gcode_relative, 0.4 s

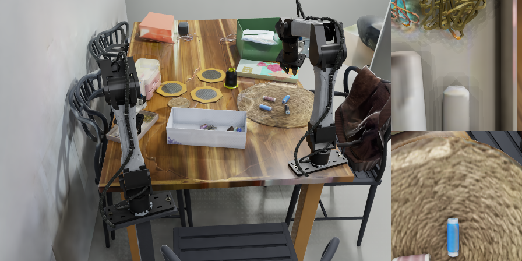R 395 -417 141, 24 -32 -91, -79 -61 1, 29. L 379 244 17, 30 -28 -91, -68 -73 0, 24. Camera -790 398 873, 76 -26 -60, -33 -95 -1

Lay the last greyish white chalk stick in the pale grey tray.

T1 G91 G1 X0.2 Y0.0 Z0.3 A0.0 B0.0 C0.0 S30.0
T2 G91 G1 X-7.0 Y-0.2 Z29.0 A-0.5 B1.3 C0.0 S24.1
